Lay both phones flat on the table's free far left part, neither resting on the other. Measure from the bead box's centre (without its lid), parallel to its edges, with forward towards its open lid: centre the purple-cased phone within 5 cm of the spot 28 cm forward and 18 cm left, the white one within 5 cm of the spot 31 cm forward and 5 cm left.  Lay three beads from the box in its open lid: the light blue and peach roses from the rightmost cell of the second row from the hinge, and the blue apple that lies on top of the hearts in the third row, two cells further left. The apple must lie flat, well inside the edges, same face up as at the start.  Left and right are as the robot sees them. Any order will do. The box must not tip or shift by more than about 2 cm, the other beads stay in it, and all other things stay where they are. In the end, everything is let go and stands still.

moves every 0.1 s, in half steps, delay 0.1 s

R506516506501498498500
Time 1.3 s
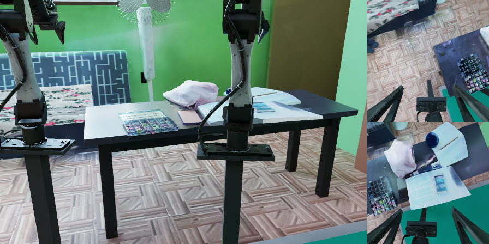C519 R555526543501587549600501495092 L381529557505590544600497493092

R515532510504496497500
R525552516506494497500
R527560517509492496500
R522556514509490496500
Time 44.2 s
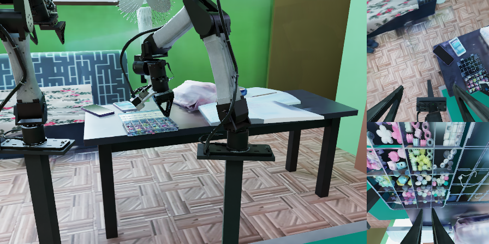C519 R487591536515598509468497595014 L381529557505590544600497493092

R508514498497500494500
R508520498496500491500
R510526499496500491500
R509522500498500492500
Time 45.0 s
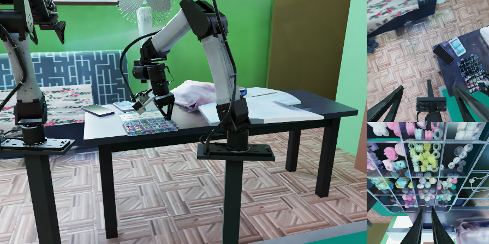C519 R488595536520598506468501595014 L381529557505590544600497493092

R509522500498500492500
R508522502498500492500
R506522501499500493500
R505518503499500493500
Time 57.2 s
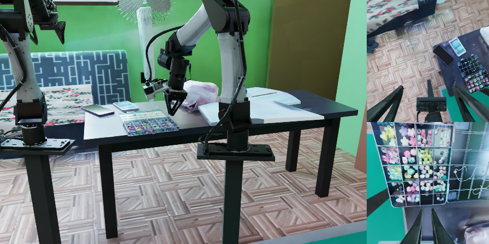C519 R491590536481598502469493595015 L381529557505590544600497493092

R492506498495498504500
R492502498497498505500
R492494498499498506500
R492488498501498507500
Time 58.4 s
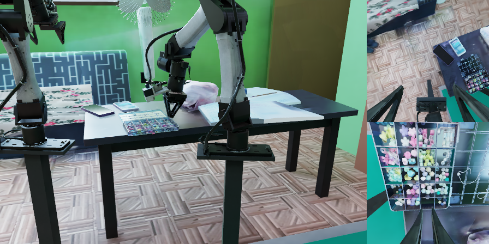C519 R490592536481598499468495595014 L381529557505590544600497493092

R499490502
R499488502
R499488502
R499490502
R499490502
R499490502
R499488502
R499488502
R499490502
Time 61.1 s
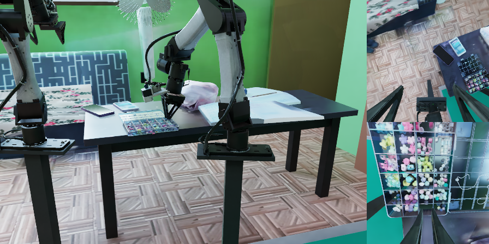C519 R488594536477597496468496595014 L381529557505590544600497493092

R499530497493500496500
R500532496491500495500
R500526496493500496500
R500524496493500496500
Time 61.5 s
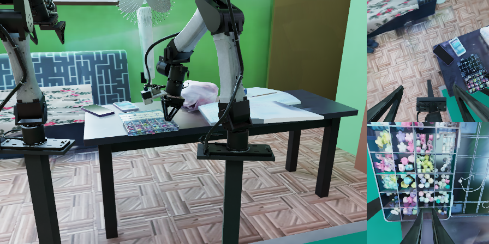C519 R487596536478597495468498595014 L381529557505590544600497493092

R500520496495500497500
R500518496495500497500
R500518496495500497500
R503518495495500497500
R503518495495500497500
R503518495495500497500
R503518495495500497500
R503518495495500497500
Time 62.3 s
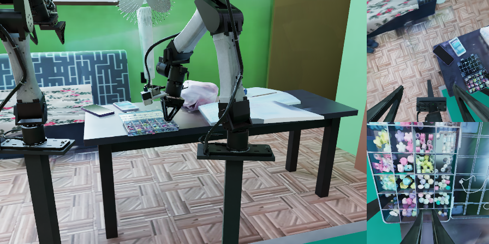C519 R487597536477597495468498595014 L381529557505590544600497493092

R503516495495500497500
R502510496
R501504498
hold
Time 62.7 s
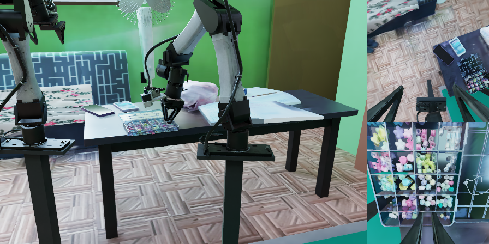C519 R487598535478597493468500595014 L381529557505590544600497493092

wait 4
R500502500498500499495
R500502500498500499495
R500502500498500499495
R500502500499500497495
R500502500499500497495
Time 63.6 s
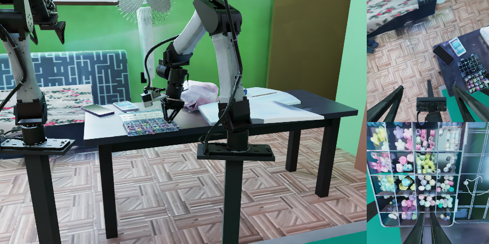C519 R487599535478597493468500595009 L381529557505590544600497493092

R500502500499498497495
R500502500501498498507
hold
hold
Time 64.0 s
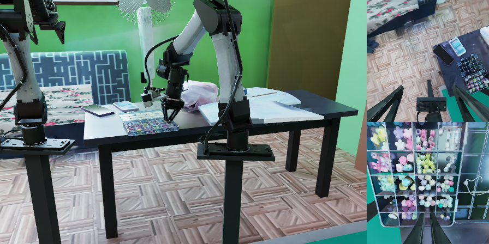C519 R487599535478597493468500595009 L381529557505590544600497493092

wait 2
R500496500
R501492503503500499500
R502482505504500500500
R502474505508500502500
R501460507511500504500
R503448506514500503500
R492432510513500505500
R482424515511500504500
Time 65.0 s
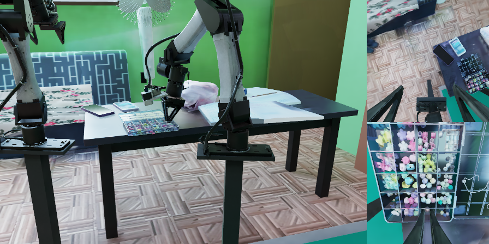C519 R488595534478597493468499595009 L381529557505590544600497493092

R450434532512500507500
R421444543514500508500
R415462538511502506500
R416478532505504503500
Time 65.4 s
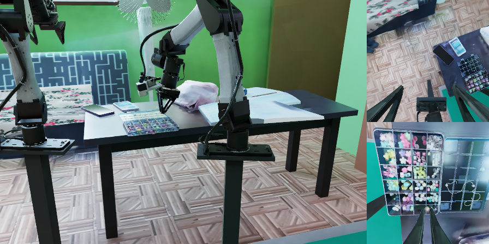C519 R479589539476597496466495594009 L381529557505590544600497493092

R415480533504506502500
R413476537504506505500
R411476538504506505500
R410476535504506505500
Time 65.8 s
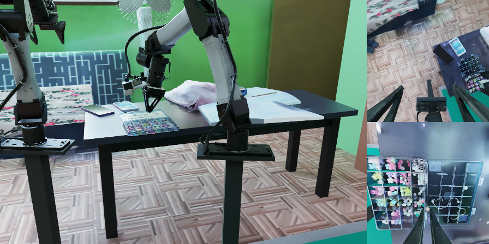C519 R467589543476597495466496594009 L381529557505590544600497493092

R413478534504506505500
R428494527504506502500
R447508521500506500500
R462512515501506498500
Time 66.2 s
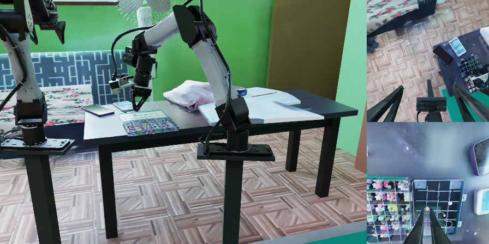C519 R456591547476597495466497594009 L381529557505590544600497493092

R475512512501506498500
R482506508501504498500
R484502507
R484496509
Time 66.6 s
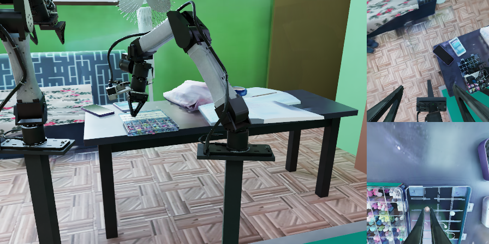C519 R455596547479597492467500594009 L381529557505590544600497493092

R484494507
R487496507504502502500
R487498507503502499500
R484502507
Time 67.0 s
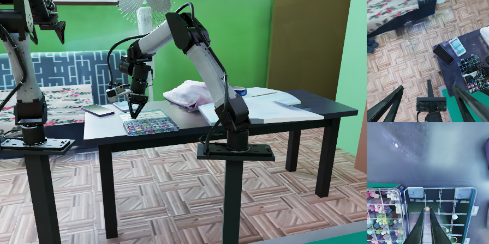C519 R455598547480598491467502594009 L381529557505590544600497493092

R484502507
R484498507
R487498507
R487498507
R487498507
R487498507
R487498507
R487498507
R488498505
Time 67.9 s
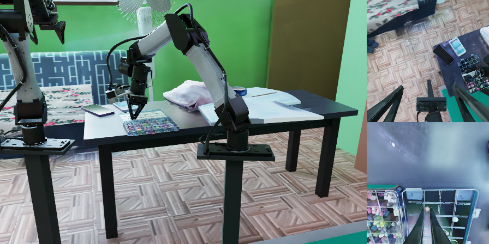C519 R454598548480598492468501595009 L381529557505590544600497493092

R492498502
R497498501
hold
hold
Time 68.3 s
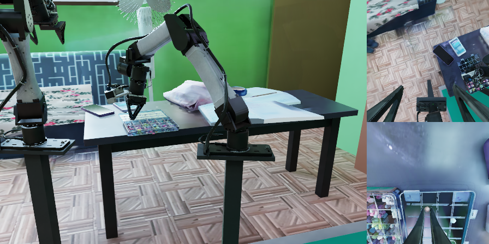C519 R453598548480598493468500595009 L381529557505590544600497493092

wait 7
R499498502500500500517
R497498501500500500517
R499498502500500500510
hold
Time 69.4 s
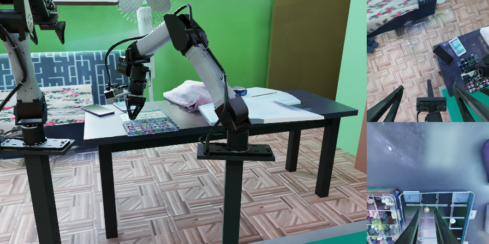C519 R453598548480598493468500595025 L381529557505590544600497493092

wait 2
R499490502499500502500
R498480504503500504500
R498464504503500506500
R500448500505500507500
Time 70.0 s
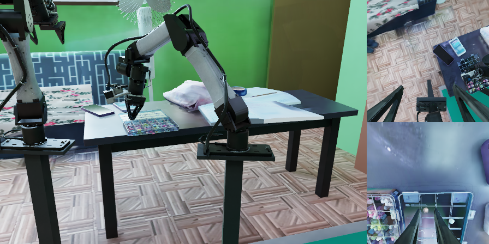C519 R452598548480598493468500595025 L381529557505590544600497493092

R504430497505500507500
R504412497507500508500
R520408481512500507495
R534412466518502505495
R546432454513502501494
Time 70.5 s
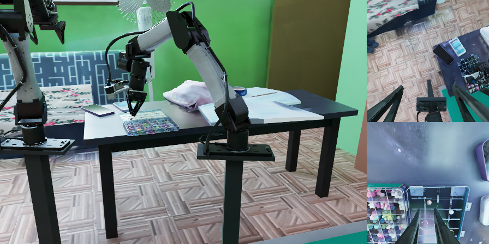C519 R456590545481598495468499595021 L381529557505590544600497493092

R551456448511502497495
R560474444510502494500
R566480443511502492500
R564474442513502493500
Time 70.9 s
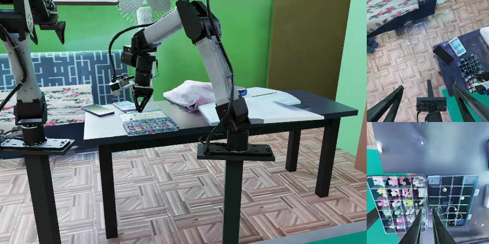C519 R464588536485599499468496595017 L381529557505590544600497493092

R561474447513502493500
R559478450512504495500
R542482469508504498500
R535492474506504497500
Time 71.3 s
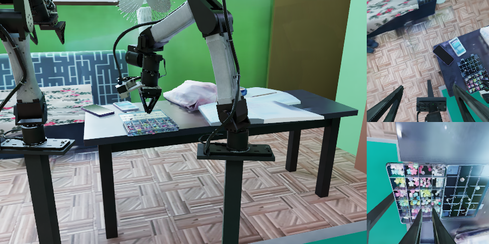C519 R472586529489599503468493594017 L381529557505590544600497493092

R531502476505502496500
R533506473504500493500
R529502477
R522494485
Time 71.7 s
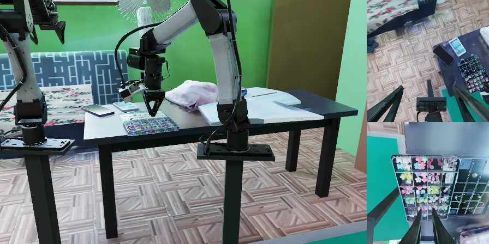C519 R475588525494600504468495594017 L381529557505590544600497493092

R515496490503502499500
R510500494
R510504494499502497500
R510510494
